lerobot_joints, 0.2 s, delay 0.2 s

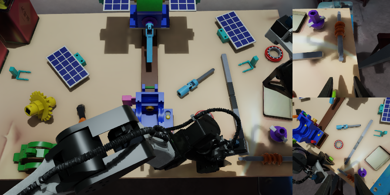R joints -7 82 62 -55 -24 -37, 301 -280 306, 29 38 -88, 57 -81 -16, 36. L joints -64 150 81 27 21 17, 190 -223 60, -2 -78 -63, -100 2 1, 34. Camera 12 -7 856, 41 0 -91, -1 -100 -1
{"right_j1.pos": -7.1, "right_j2.pos": 82.3, "right_j3.pos": 62.4, "right_j4.pos": -54.9, "right_j5.pos": -24.3, "right_j6.pos": -37.0, "right_grip.pos": 39, "left_j1.pos": -64.3, "left_j2.pos": 149.8, "left_j3.pos": 80.6, "left_j4.pos": 27.2, "left_j5.pos": 21.1, "left_j6.pos": 17.5, "left_grip.pos": 36}

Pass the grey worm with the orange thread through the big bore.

{"right_j1.pos": -7.1, "right_j2.pos": 82.3, "right_j3.pos": 62.4, "right_j4.pos": -54.9, "right_j5.pos": -24.3, "right_j6.pos": -37.0, "right_grip.pos": 38, "left_j1.pos": -65.8, "left_j2.pos": 153.3, "left_j3.pos": 85.6, "left_j4.pos": 29.7, "left_j5.pos": 17.9, "left_j6.pos": 15.6, "left_grip.pos": 37}
